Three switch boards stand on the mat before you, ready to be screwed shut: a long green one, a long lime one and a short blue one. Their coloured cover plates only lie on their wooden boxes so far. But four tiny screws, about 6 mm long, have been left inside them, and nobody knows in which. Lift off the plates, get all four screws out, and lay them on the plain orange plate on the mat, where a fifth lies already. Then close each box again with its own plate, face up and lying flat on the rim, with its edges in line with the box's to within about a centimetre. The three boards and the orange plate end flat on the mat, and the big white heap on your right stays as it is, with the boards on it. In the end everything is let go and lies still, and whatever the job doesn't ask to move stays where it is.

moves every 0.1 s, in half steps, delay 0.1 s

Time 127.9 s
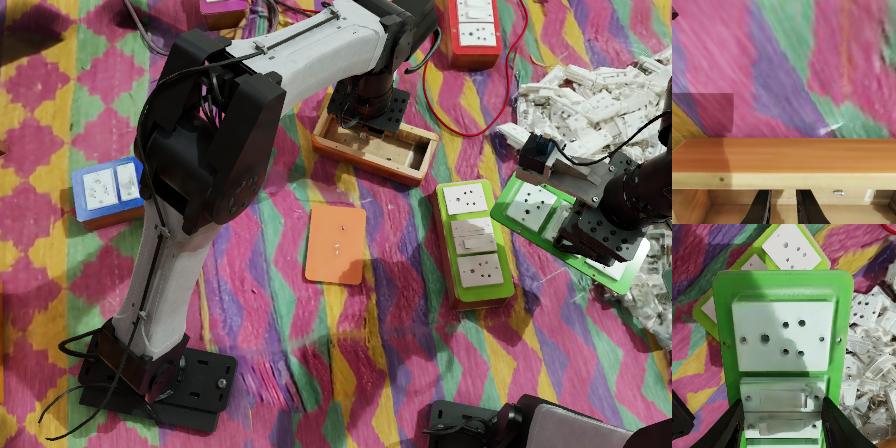C571 R569637299489599508555499584056 L514668344501599511594503466020

hold
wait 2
L500508498500500500495
L501514496500500500495
L502512498500500500495
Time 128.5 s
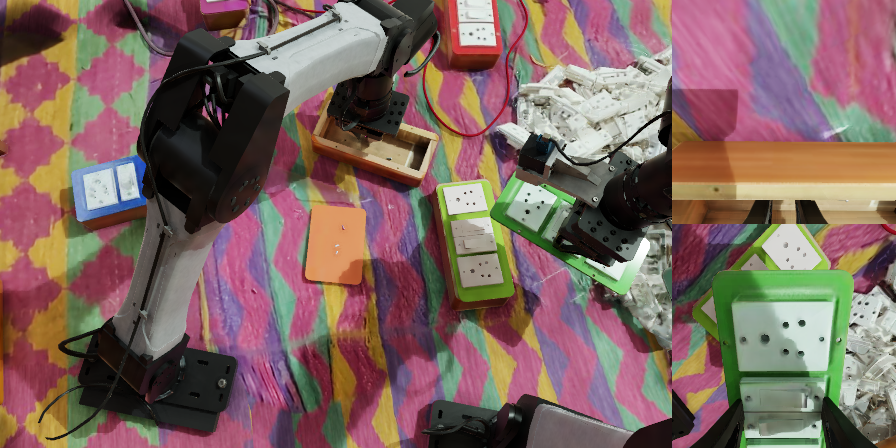C571 R569637299489599508555499584056 L514670343500600510594503466017

L504508499500500500495
L502506500500500500495
L502506500500500500495
L502506498500500500495
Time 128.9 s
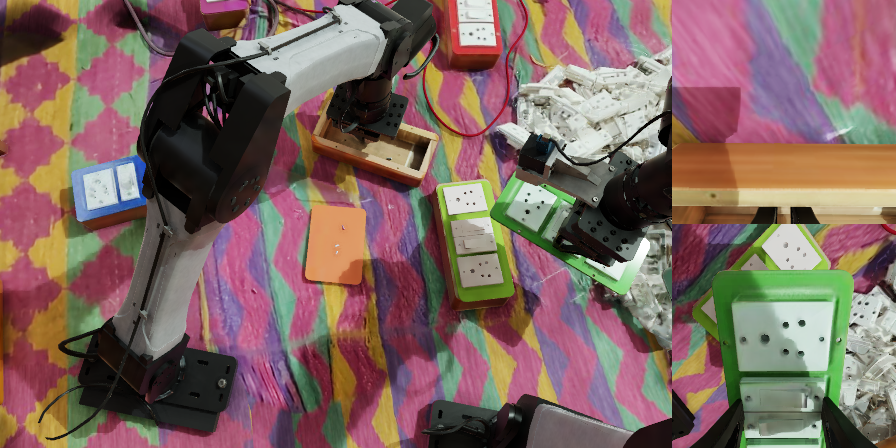C571 R569637299489599508555499584056 L514670343500600510594503466010

L502506498500500500495
L502506498
L501506496
L501506496
